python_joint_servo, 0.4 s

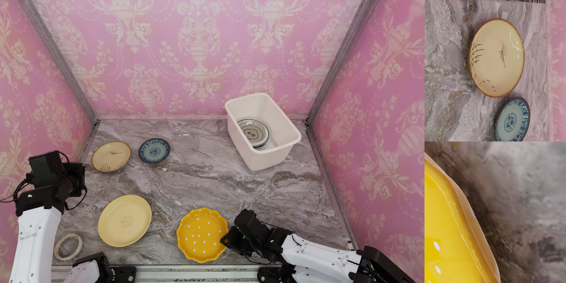R joints 52 56 12 -9 -13 74, 113 -99 20, 17 59 -79, -24 -75 -62, 25. L joints 17 54 54 -43 0 -73, 277 393 229, 69 22 -68, 71 -8 70, 29. Camera -109 -46 883, 62 0 -78, 0 -100 0
right.servo_j([0.902, 0.981, 0.213, -0.162, -0.227, 1.286])
right.gripper.move(0.025)
left.servo_j([0.303, 0.950, 0.949, -0.747, 0.007, -1.275])
left.gripper.move(0.029)

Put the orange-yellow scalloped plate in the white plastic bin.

right.servo_j([0.922, 1.033, 0.220, -0.116, -0.200, 1.304])
right.gripper.move(0.017)
